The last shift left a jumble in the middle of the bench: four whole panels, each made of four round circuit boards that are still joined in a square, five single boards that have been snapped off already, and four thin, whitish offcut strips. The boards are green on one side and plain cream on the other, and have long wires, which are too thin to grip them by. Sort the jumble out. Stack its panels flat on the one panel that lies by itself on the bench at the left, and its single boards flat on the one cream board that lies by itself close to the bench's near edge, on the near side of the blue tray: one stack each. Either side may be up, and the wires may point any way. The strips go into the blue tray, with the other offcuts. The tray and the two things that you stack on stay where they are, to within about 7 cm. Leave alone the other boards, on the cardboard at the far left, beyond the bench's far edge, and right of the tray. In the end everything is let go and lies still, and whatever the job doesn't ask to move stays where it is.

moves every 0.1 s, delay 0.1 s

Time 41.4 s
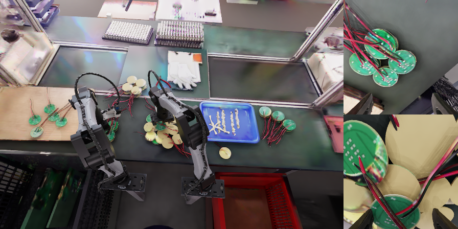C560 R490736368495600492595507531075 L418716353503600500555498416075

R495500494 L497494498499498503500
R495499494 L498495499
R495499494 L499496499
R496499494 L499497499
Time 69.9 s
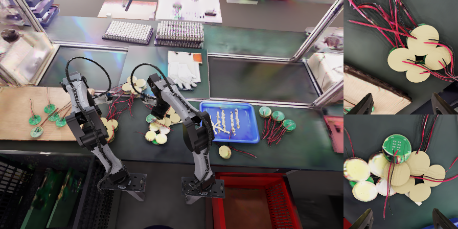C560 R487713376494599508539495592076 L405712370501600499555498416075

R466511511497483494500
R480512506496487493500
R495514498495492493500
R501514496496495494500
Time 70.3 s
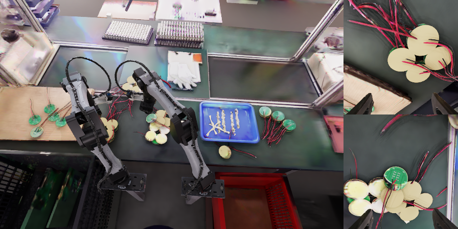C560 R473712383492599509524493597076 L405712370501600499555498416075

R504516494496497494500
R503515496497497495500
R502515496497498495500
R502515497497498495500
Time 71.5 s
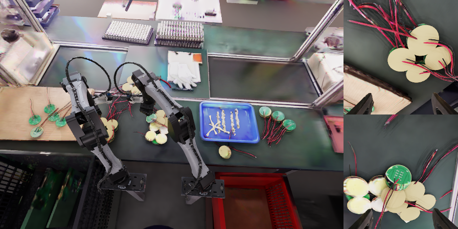C560 R474716381497600504520496598076 L405712370501600499555498416075

hold
R499504500500504498500
R499509500500507496500
R498524498501518491500
R498537498501528486500
R499541498502533484500
R500540499504534484500
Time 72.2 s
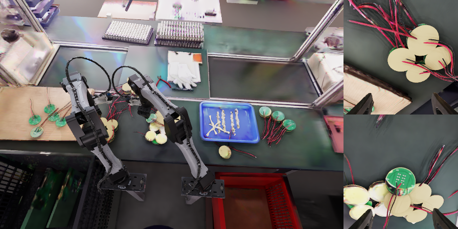C560 R472724380507600503533495594076 L405712370501600499555498416075

R505531502505526489500
R509523504505518494500
R509515506504511498500
R507511507504507500500
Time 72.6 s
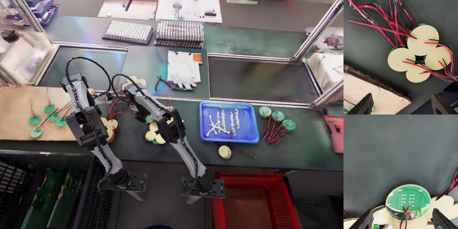C560 R473737378520598500550489586076 L405712370501600499555498416075

R502503509505505502500
R502501509505504502500
R502498507503504502500
R502498506503504502500
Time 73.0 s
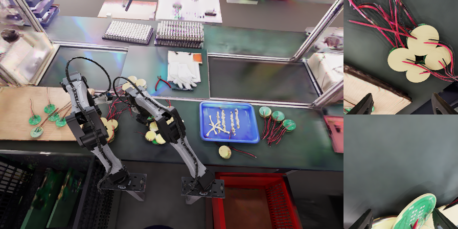C560 R473740378522598501551488585076 L405712370501600499555498416075

R501498506503503501500
R501498506503504501500
R501498506503504501500
R502498507503504501500
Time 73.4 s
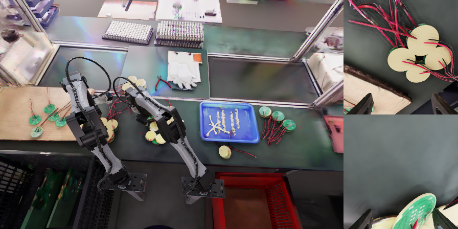C560 R473740378521598501552488585076 L405712370501600499555498416075

R501498506503503501500
R501498506502503501500
R501498506502503501500
R501498506502502501500
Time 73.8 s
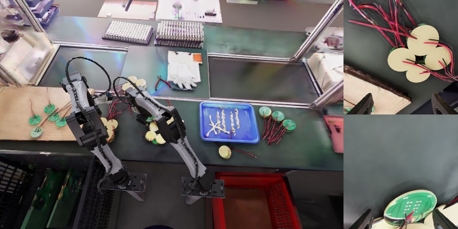C560 R474740378521598501552488584076 L405712370501600499555498416075

R499490506502502501500
R498482506502502501500
R497476506
R498475503
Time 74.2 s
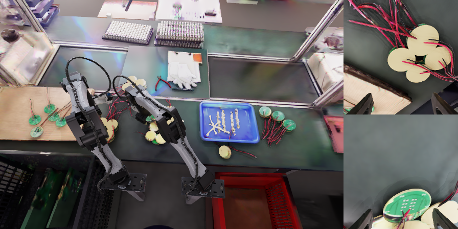C560 R472737380519598504554486583076 L405712370501600499555498416075

R504487497498500497500
R507498493496500496500
R509503491495500495500
R507504493496500496500
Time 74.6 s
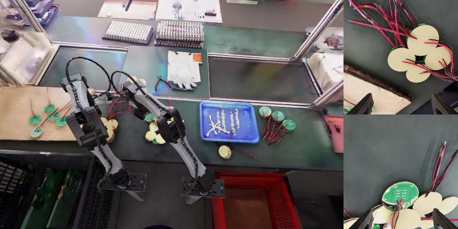C560 R470732382517598507555485582076 L405712370501600499555498416075

R506504493496500496500
R506504494496500497500
R504503495497500497500
R502500498
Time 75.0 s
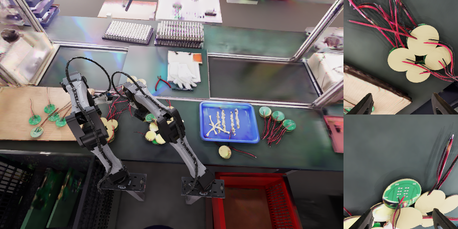C560 R472733380520598504555486583076 L405712370501600499555498416075

hold
R499497501
R499498501
hold
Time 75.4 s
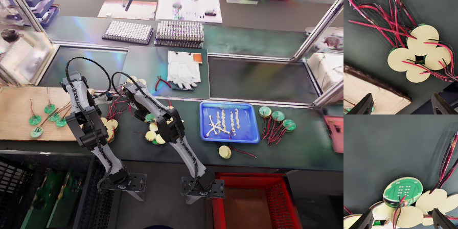C560 R472733380521598503554486583076 L405712370501600499555498416075

hold
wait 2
R501503501496494504500
R502505502491489508500
R503510503484480515500
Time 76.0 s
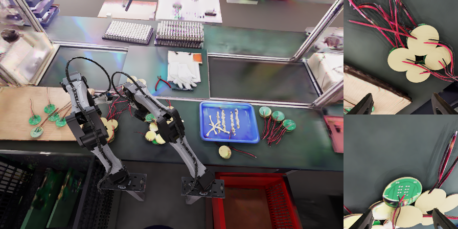C560 R472733380520598502553487584076 L405712370501600499555498416075

R503512504479474522500
R501516501483478518500
R497520496488484513500
R492521491493489508500
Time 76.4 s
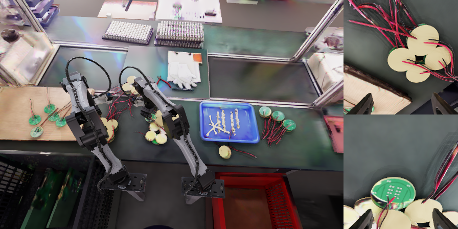C560 R477735384506599491540506591076 L405712370501600499555498416075

R488519490495492506500
R489511493497494506500
R490506495498495505500
R491505494498496504500
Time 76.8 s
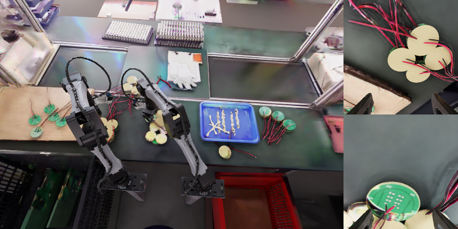C560 R477739383504599487536511593076 L405712370501600499555498416075

R491505494498497504500
R491505494498497504500
R491505494498497504500
R492505494498498504500
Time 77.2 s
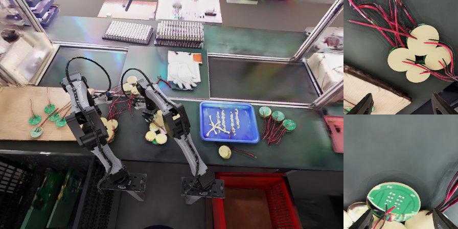C560 R477739383504599487535511593076 L405712370501600499555498416075

R492505494498498503500
R494499496498498503500
R496493497498498503500
R493490497498498503500
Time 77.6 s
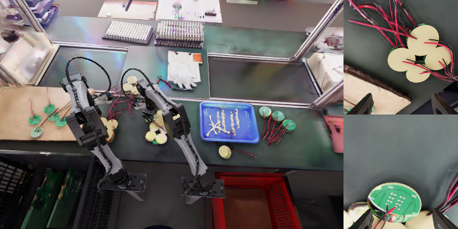C560 R476739382503599487534511593076 L405712370501600499555498416075

R490488497499498503500
R492491496
R495496492497499501500
R497499492497499500500
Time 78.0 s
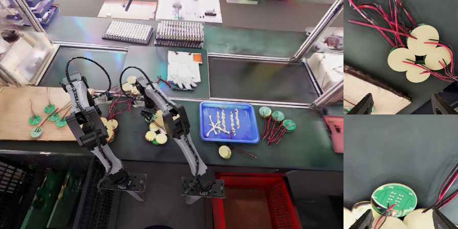C560 R474736384501599489533510594076 L405712370501600499555498416075

R498500493497499500500
R498500494
R497499495
R497499496
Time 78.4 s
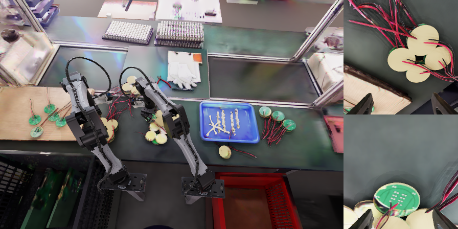C560 R474737383501599487533511594076 L405712370501600499555498416075

R498498497
R499499498
hold
hold
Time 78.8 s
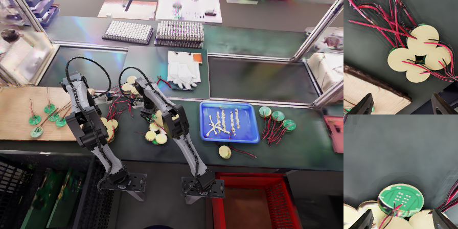C560 R474736382501599486533513594076 L405712370501600499555498416075

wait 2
R500502500
R500505500
R500509499
R500511498
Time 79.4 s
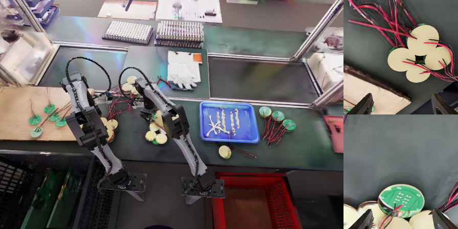C560 R474737382501599486533513594076 L405712370501600499555498416075

R499510498
R497506500
R496501501502500502500
R497501501
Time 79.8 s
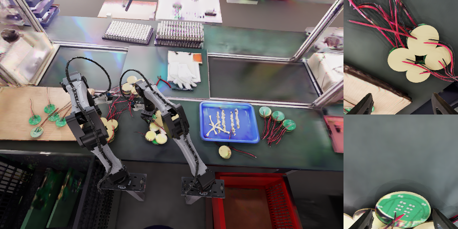C560 R474741380502599484533514593076 L405712370501600499555498416075

R498501500
R497501500
R497501500
R498501500
R498501500
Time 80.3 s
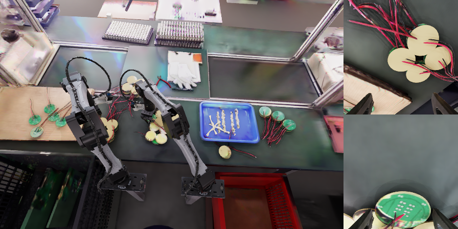C560 R474741380502599484533514593076 L405712370501600499555498416075

R497501500
R498500500
R498501500
R498500500501500501468
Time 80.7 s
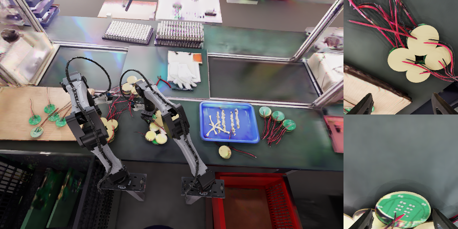C560 R474741380502599484533514593076 L405712370501600499555498416075

R498500500501500501468
R498491500501500501483
R499484500500501500486
R506471494501507499486
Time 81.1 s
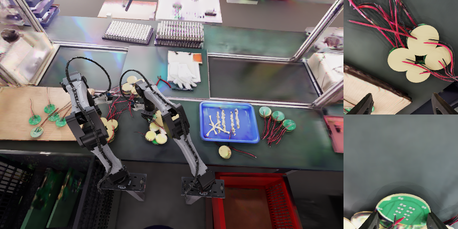C560 R474741381501599486532513594059 L405712370501600499555498416075

R515460488502513499486
R538461469502521497490
R552456459506526498490
R562459460510529499490
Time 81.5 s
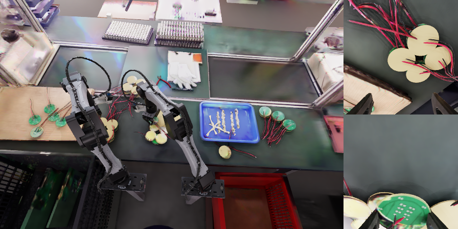C560 R480736371504598481542516590059 L405712370501600499555498416075

R562465470513531500490
R568479480514533499490
R573488482512534498490
R576492482511534497490
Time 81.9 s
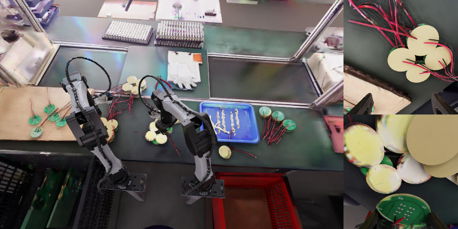C560 R500726353501599486565510576059 L405712370501600499555498416075

R577491482511533497490
R578492481511531497490
R579493478510530496490
R580494476509530496490
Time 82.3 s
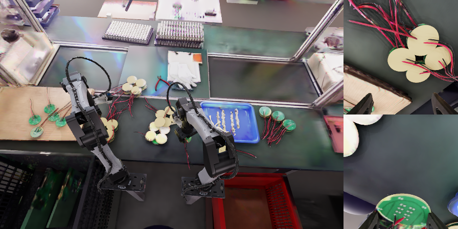C560 R524726342498600492586506550059 L405712370501600499555498416075

R581494475508529496490
R583495476507527496490
R583495476506524496490
R579498482504521496490
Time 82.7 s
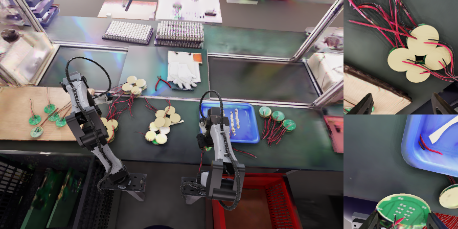C560 R550725332497600500599503515059 L405712370501600499555498416075

R574500488503518496490
R554512499503509497490
R539523507502503497490
R522525512503498497490
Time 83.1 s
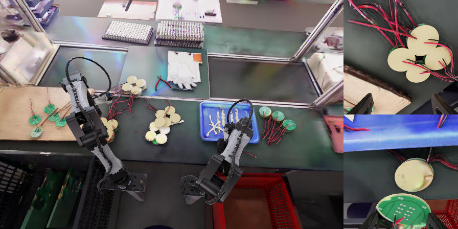C560 R570728326498600502600502491059 L405712370501600499555498416075

R513524510503498497490
R510517509503499497490
R510513509503500496490
R509507507503501497490
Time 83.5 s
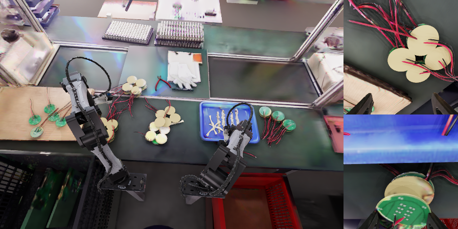C560 R572736328498600503600502494059 L405712370501600499555498416075

R508503505502501497490
R507499503
R506498502
R506498500
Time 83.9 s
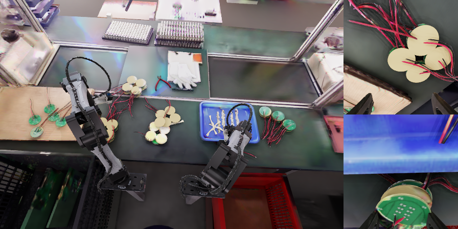C560 R573737329499600505600501494059 L405712370501600499555498416075

R505498500
R505498500
R504499501
R504499501
R504499500
R504498500
R503498501
R503498501
R502498501
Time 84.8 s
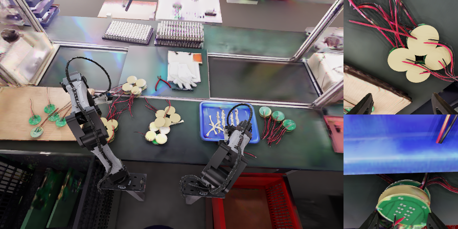C560 R574737329500600504600500494059 L405712370501600499555498416075

hold
hold
hold
hold
R499499500500500501518
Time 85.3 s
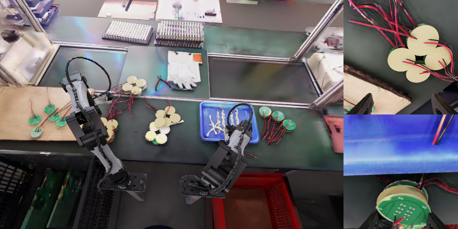C560 R575737329501600505600499494059 L405712370501600499555498416075

R499498500500500501518
R499489499500500501514
R498480498
R492460500500498500500
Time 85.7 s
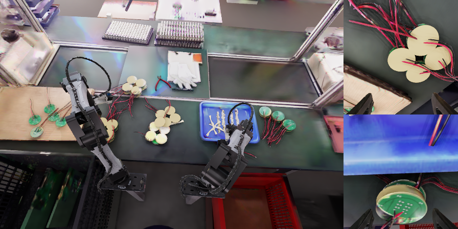C560 R575735330501600505600499494075 L405712370501600499555498416075

R485443502500497500500
R460450510499495500500
R435467516497494501500
R417489516494496502500
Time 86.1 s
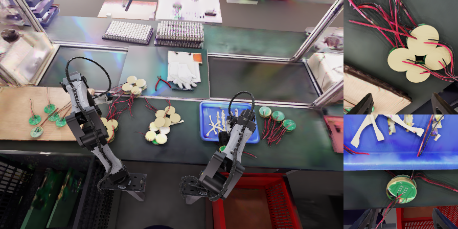C560 R571719336504599509600496501076 L405712370501600499555498416075

R418497517493501501500
R424497522496505500500
R427497527497507499500
R427497529498507498500
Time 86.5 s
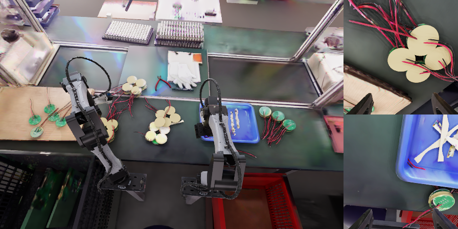C560 R543717345502600504599498514076 L405712370501600499555498416075

R427496530499506498500
R427497530499505498500
R427497528499504498500
R428497528499503497500
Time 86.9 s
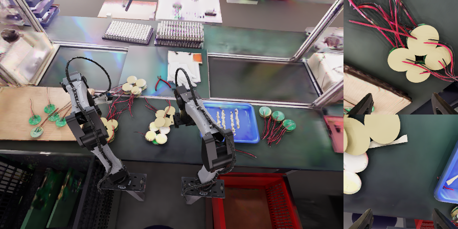C560 R518716358502600503598497517076 L405712370501600499555498416075

R428498526499502497500
R435499522498501496500
R442499518497501496500
R461501510497501495500
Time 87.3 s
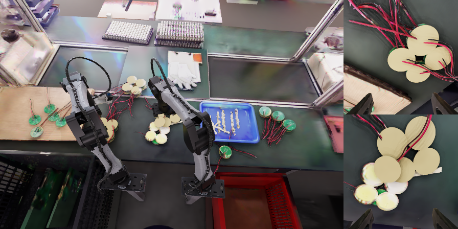C560 R493714372502600505598497520076 L405712370501600499555498416075

R477502502496502495500
R493503494496502495500
R501503492497502495500
R502504492498502496500
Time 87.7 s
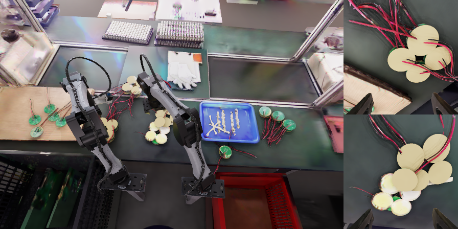C560 R484714376503600504598496521076 L405712370501600499555498416075

R501504494498501497500
R500504495499501497500
R499504495499501497500
R499504496
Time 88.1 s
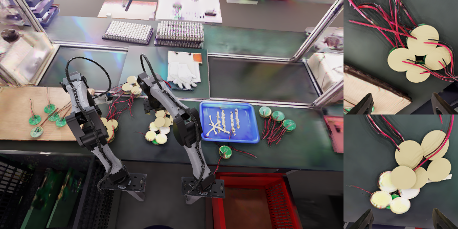C560 R484713375505600503598495520076 L405712370501600499555498416075

R499504497
R500503499
R501502500
hold
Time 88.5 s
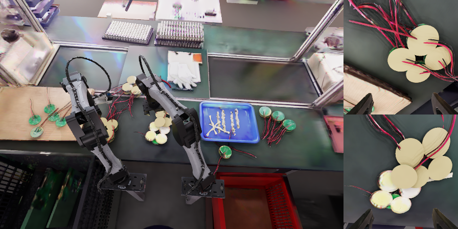C560 R484714374506600502598493519076 L405712370501600499555498416075

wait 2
R501509500499500500500
R502517500497500499500
R504536500495500497500
R505550502493501496500
R505553502494501497500
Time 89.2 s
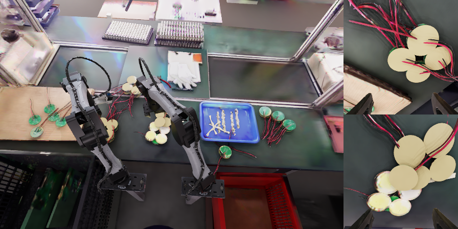C560 R485720373509600499598491520076 L405712370501600499555498416075

R504548503496500498500
R503532504
R501520506
R501514507501500503500
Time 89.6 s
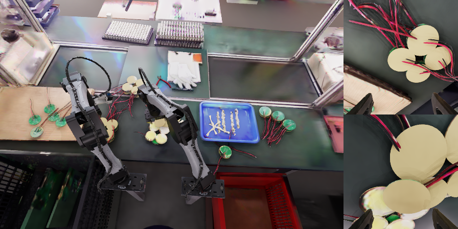C560 R485735372513599493597488520076 L405712370501600499555498416075

R502512506
R503509504
R503507502
R503505501
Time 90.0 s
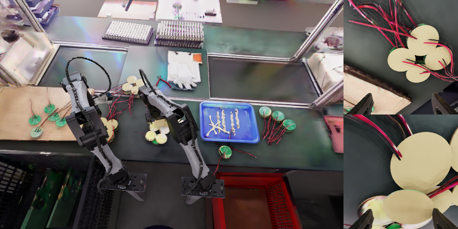C560 R485737373512599495598489519076 L405712370501600499555498416075

R503504501
R504504500
R504504500
R503504500
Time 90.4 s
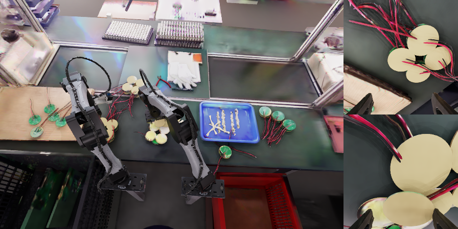C560 R486738373512599495598489519076 L405712370501600499555498416075

R501502500
hold
hold
hold
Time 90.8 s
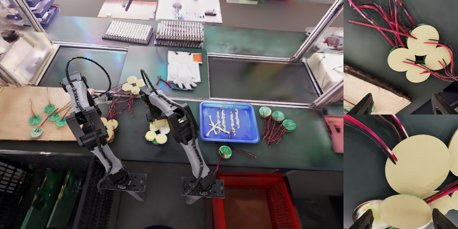C560 R486738374511599494598490520076 L405712370501600499555498416075

hold
hold
R500499500500501500468
R500499500500501500468
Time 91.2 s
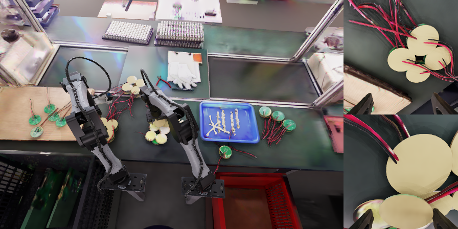C560 R486738374511599494598490520068 L405712370501600499555498416075

R499492500500501500484
R499485501500501500485
R506472494501502501485
R513461489503503502485
